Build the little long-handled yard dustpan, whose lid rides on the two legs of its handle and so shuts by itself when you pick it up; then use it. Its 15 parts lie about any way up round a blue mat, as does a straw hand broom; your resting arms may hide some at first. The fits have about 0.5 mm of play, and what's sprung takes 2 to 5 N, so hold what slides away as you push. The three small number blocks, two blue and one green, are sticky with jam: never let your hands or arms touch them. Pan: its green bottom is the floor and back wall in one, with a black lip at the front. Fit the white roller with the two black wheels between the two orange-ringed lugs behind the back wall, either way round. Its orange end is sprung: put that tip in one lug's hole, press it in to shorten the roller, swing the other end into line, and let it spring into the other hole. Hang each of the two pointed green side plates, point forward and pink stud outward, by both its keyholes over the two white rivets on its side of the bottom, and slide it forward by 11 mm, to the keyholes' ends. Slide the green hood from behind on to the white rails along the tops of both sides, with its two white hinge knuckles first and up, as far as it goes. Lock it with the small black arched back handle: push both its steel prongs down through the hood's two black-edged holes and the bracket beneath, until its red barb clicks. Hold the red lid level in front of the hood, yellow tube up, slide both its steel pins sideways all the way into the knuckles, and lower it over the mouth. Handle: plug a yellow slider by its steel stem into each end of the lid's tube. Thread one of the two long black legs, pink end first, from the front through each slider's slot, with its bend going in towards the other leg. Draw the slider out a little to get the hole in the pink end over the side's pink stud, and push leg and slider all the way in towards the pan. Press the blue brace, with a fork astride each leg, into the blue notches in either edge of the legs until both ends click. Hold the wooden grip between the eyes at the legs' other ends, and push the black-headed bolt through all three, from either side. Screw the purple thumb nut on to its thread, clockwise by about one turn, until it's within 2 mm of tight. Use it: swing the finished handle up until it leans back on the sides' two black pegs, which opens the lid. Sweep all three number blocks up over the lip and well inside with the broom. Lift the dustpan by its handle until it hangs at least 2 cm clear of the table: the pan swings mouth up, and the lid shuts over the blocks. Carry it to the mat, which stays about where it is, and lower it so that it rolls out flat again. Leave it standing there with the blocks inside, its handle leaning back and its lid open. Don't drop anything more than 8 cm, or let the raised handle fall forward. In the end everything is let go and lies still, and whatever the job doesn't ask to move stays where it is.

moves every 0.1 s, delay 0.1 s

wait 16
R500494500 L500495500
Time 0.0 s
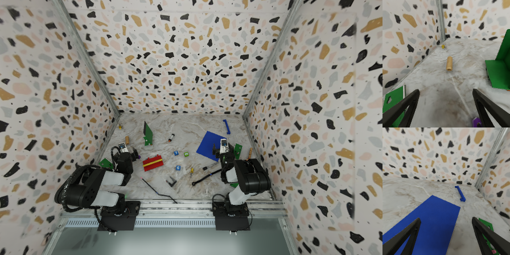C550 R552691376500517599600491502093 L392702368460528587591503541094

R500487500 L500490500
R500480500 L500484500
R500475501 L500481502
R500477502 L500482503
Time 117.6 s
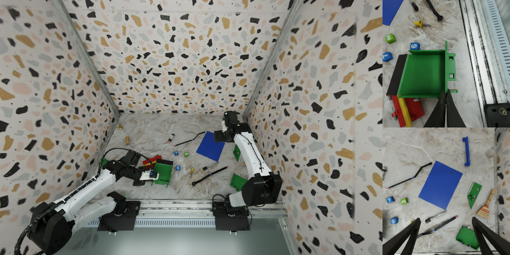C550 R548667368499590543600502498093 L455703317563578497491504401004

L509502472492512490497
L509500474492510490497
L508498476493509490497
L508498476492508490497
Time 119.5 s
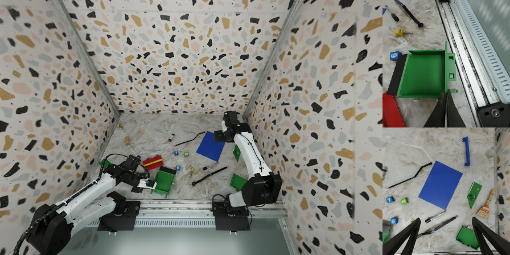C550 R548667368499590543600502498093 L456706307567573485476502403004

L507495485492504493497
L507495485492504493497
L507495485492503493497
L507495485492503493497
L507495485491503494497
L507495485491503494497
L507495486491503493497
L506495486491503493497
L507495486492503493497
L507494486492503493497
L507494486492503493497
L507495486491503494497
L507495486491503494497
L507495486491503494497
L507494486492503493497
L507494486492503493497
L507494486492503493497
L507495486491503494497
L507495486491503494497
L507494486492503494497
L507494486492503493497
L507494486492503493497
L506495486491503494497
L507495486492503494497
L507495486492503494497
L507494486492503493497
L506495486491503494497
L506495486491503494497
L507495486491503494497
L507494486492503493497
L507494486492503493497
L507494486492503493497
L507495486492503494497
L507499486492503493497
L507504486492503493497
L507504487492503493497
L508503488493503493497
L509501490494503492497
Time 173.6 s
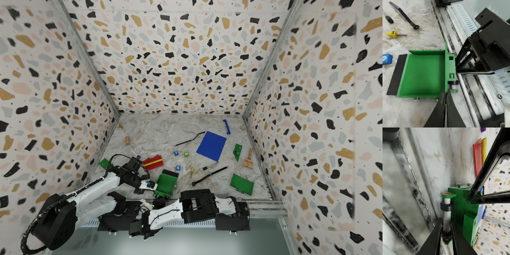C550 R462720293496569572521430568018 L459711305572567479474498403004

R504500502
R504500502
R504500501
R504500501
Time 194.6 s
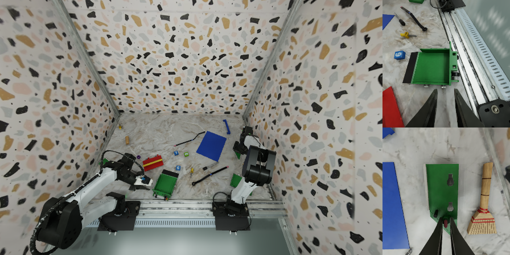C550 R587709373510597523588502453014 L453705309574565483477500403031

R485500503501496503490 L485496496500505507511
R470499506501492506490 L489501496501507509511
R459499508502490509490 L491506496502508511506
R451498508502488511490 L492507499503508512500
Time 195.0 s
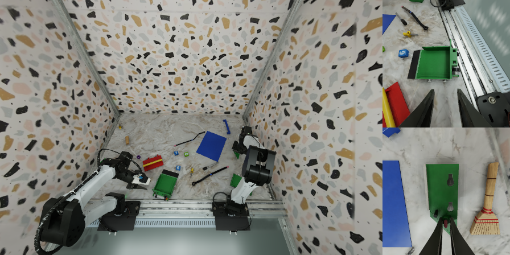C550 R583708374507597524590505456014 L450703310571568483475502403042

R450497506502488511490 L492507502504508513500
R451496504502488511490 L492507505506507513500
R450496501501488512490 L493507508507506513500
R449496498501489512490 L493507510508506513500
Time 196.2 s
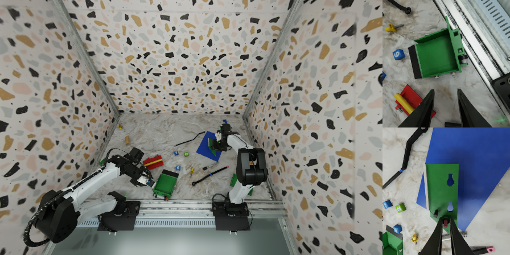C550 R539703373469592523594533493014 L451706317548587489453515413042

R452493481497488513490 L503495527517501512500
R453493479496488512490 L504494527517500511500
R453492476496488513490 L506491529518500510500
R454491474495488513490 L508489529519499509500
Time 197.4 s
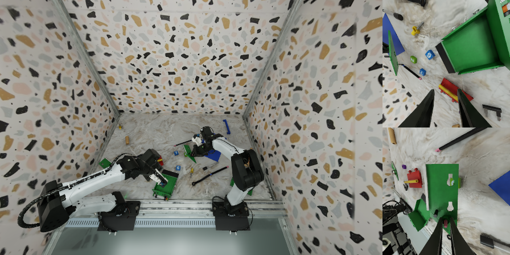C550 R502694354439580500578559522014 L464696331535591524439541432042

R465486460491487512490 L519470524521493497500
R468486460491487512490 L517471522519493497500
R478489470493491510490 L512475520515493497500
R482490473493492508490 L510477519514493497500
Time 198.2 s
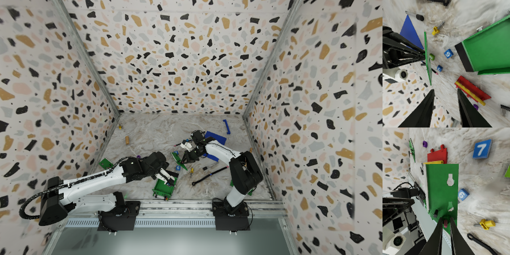C550 R488688337431569481563571531014 L473687335538583542441556442042

R491493482495495505490 L505483514509495497500
R492493484495495505490 L504484514508495497500
R492494484495495505490 L504484513508495497500
R493494483495495505490 L504485512507495497500
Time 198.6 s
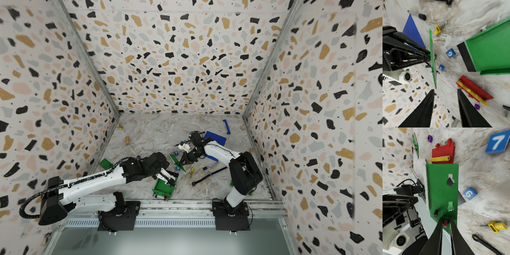C550 R485687334429567476559574532014 L474686336538581544441558443042

R493494483495495505490 L503485512507495497500
R493494484495496504490 L503485512507495497500
R495495487495497504490 L503485512507495497500
R496496489495497503490 L503485512507495497500
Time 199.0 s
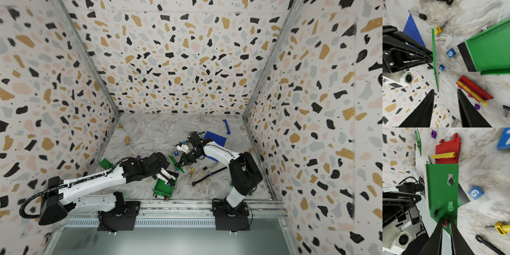C550 R484686331429565474557575533014 L474686336538581544442558443042

R498497491496498503490 L503485512507495497500
R498497491496498503490 L503485512507496497500
R498497491496498503490 L503485512507496497500
R498497491496498503490 L503487510506496498500
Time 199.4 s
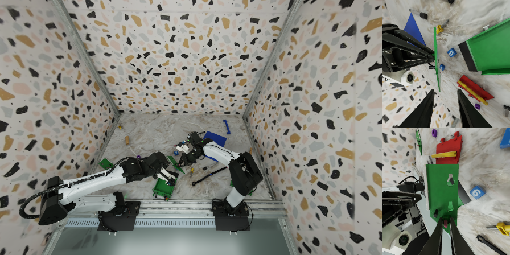C550 R483685331429565473557576533014 L474685336538581545442559443042

R498497491496498503490 L502490509505496498500
R498498491496498503490 L502490508505497499500
R498498492496498503490 L501491508505497499500
R498498493497498502490 L501491508505497499500
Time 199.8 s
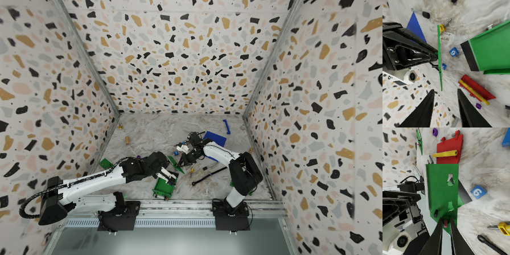C550 R483685330429564472556576532014 L475684337538580547443560444042

R498497494498498502490 L501492508505497499500
R498498495498498502490 L501492508504497499500
R498498495498498502490 L502492508504497499500
R498498495498498502490 L502492507504497499500
R498498495498498502490 L501492507504497499500
R498498495498499502490 L501492507504497499500
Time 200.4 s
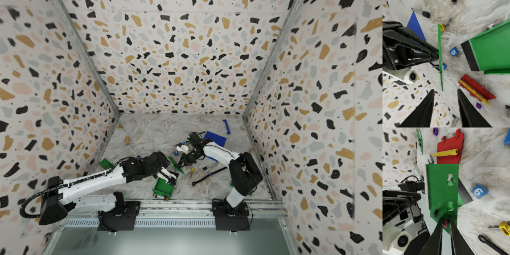C550 R483685330428564472556577532014 L475684337538580547443560444042

R498499496 L501492507504497499500
R499499497 L501492507504497499500
R499500498 L501492507504497499500
R499500498 L501492507504497499500
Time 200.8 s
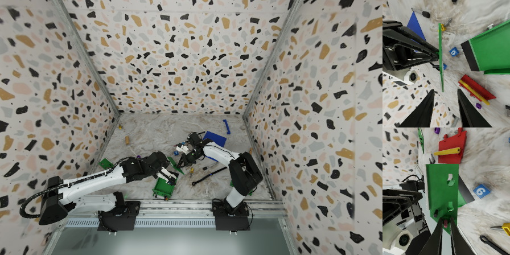C550 R483685329428563470554578532014 L475684337538580547443560444042

L501493506504498499500
L501495505503498499500
L500497503
L500498502
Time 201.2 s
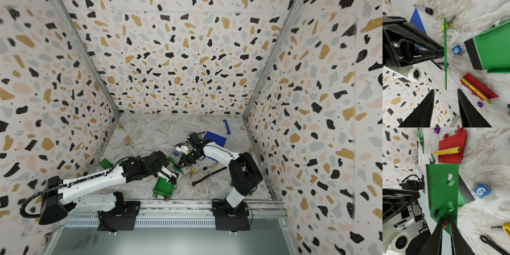C550 R483685329428563470554578531014 L475682339538578550445562444042

L501499501
L501499501
hold
hold
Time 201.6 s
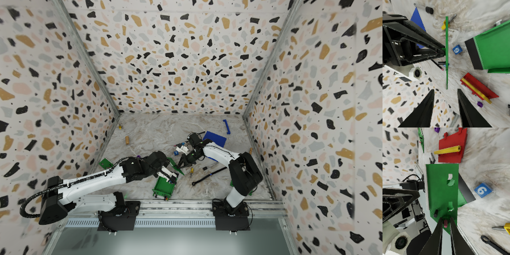C550 R483685329428562470554578531014 L475682339538578550445562445042

hold
hold
hold
hold
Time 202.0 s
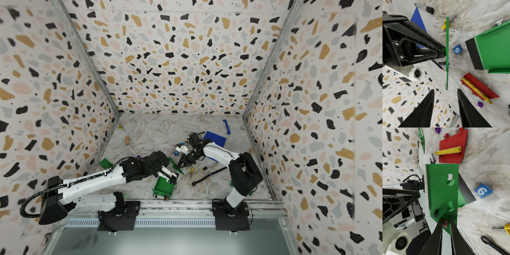C550 R483685329427562470554578531014 L475682339538578551445563445042

hold
hold
L501504502
L502507504499501501500
L503511506499502501500
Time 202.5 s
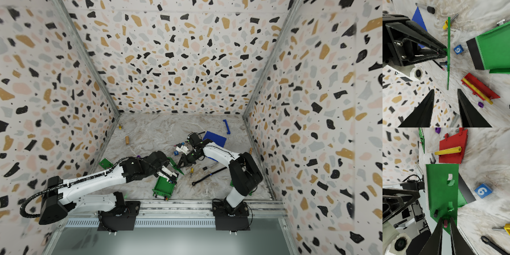C550 R483685329427562470554578531014 L475682339538577551446563445042

L503514506498503502500
L503514506499503502500
L502516505499503502500
L502516504499503502500
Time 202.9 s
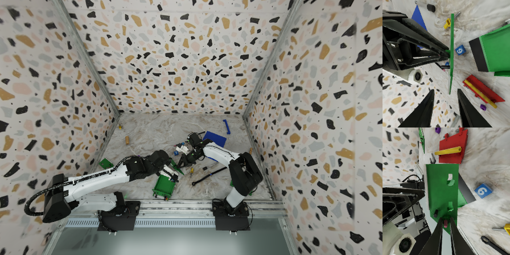C550 R483685329427562470554578531014 L477683342538577551445563445042

L500516504498502502500
L500516504498502502500
L500516503498502502500
L499516502498502502500
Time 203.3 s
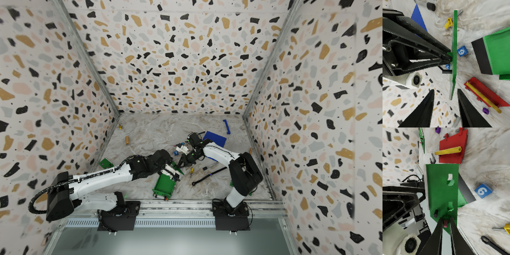C550 R483685329427562470554578531014 L479685343538577552445564445042

L498514500498502502500
L496512499498502502500
L496511498498502502500
L495511498498502502500
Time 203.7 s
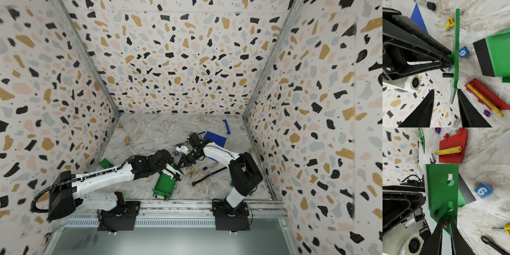C550 R483685329427562470554578531014 L480686344539576552446564446042

L495511498498502503500
L495511498498502503500
L495511498498502503500
L495511498498502503500
L495511498498502503500
L495511498498502503500
L495511497498502503500
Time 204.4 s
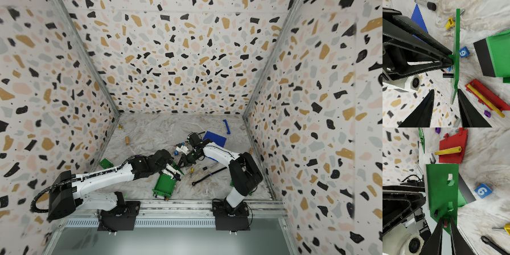C550 R483685329427562470554578531014 L480687344539576552446564446042

L495509498498502502500
L497506498
L498504499
L499503498
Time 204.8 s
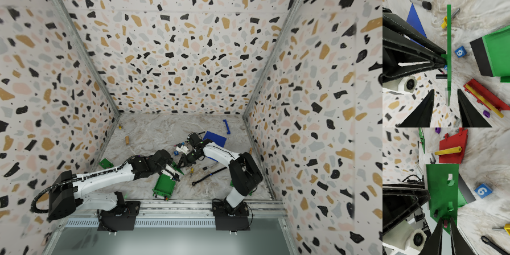C550 R483685329427562470554578531014 L479689344538578550444563446042

L499502499
L499502499
L499502499
L499502499
L499502499
L499502499
L498502499
L499502499
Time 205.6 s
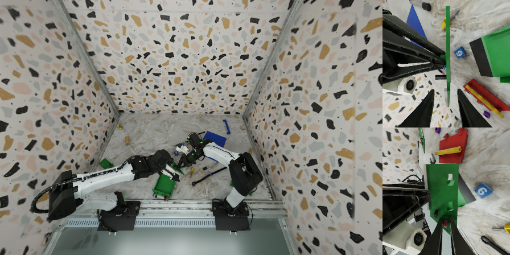C550 R483685329427562470554578531014 L479689344538578550444562446042

hold
hold
hold
L500500500500500500460
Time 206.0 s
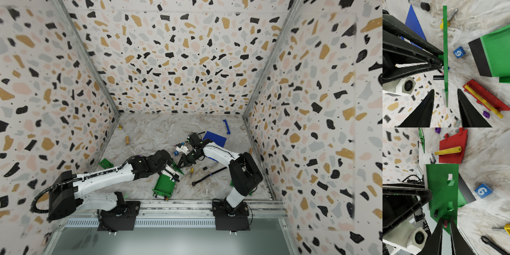C550 R483685329427562470554578531014 L479689344538578550443562446042

L500500500500500500460
L500499500500500500481
L499500500500500500494
L499500500500500500494
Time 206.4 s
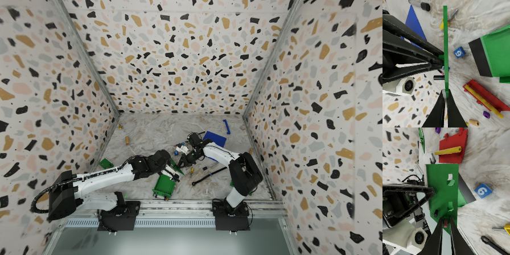C550 R483685329427562470554578531013 L479689344538578550443562446007

L499500500500500500494
R500500500500500500530
R500500500500500500530
R500500500500500500522
L500498500
L501498500
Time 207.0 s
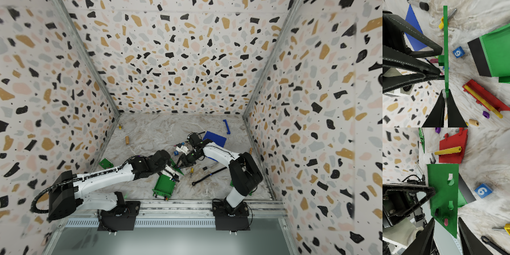C550 R483685329427562470554578531042 L478690344538578549443562446007

L501498500
L501498500
L501498500
L501498500
L501498500
L501498500
L500498500
L501498500
L501498500
L501498500
R505496502 L501498500
R509492504 L501498500
R514488506 L500498500
R515484508 L500498500
R516480509
R515480507 L500498500
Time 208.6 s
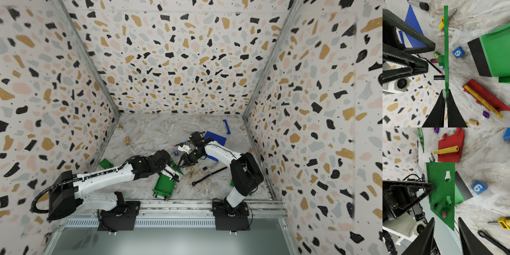C550 R486683330428562470554578531042 L478690344538578549443562446007

R511485504
R507490501
R504494500
R502494501
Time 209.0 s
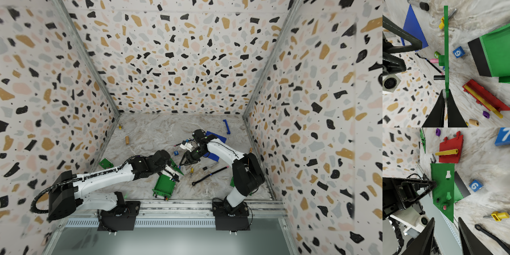C550 R489680331428562470554578532042 L478690344538578549443562446007

R501494502
R501494503
R501494503
R501494503
R501494503
R501494503
R501494503
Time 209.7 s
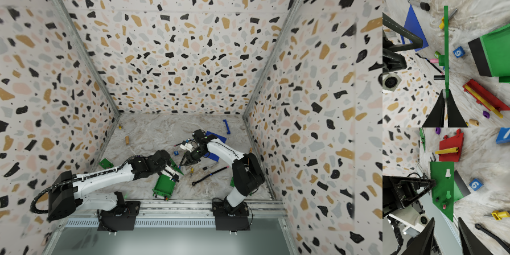C550 R490680330428562469554578532042 L478689344538578550443562446007

R500494503
R500496502
R500498501
hold
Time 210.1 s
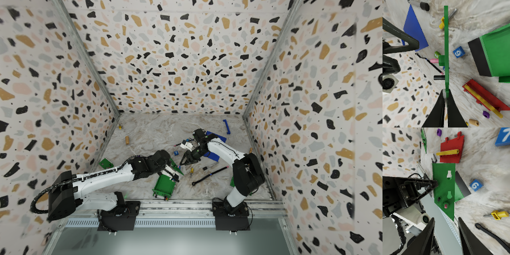C550 R490679331428562469554578532042 L478690344538578549443562446007

hold
L493505498495493500494
L486510496491487501494
L479514493487481501494
L475516492485478502494
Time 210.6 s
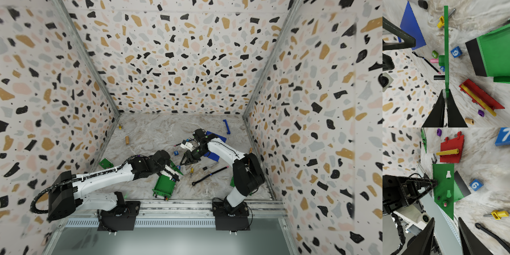C550 R490679331428562469554578531042 L476691343536580548447559440007

L471518492485475503494
L469519492485474504494
L467519490486473505494
L466518490487472506494
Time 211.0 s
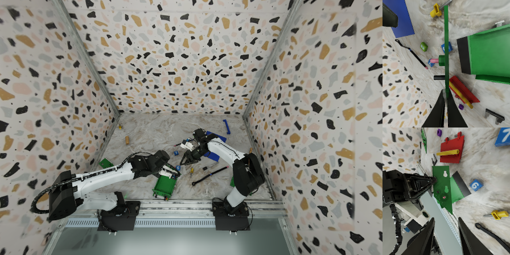C550 R490678331428562469554578532042 L469695340526587542461550422007

L465515489488472506494
L465514489488471507494
L463512488489471508494
L463512487490471509494
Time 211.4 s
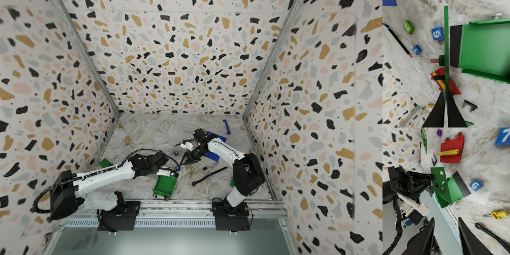C550 R490678331428562469554578532042 L459698337513592537482539410007

R496500496506497503492 L461510485491471510494
R493500492513493505492 L461509484491471511494
R490501487518489507500 L461506484492471511494
R489503485521487508500 L461505484492471512494
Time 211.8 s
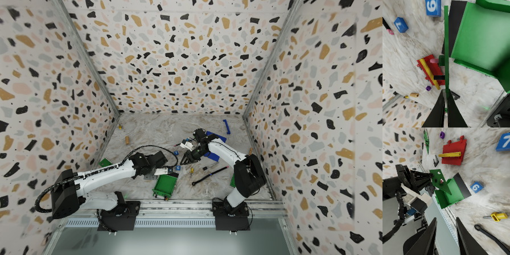C550 R489677330426561471550578538035 L450700333500595530505530405007

R489506485522487508500 L462505482493471512494
R489507488523488508500 L463504481493471513494
R489506489524488509500 L466505481493471512494
R489505490525489509500 L470504481493470510494
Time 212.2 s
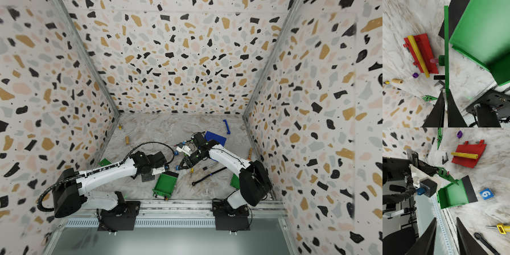C550 R487677324425560472538574555034 L442701329489597524526526407007

R489505491525489509500 L476506482492470508494
R489504491525490509500 L481507481492471506494
R489503492526490510500 L489510481491472503494
R490503491526491510500 L494512480490472500494
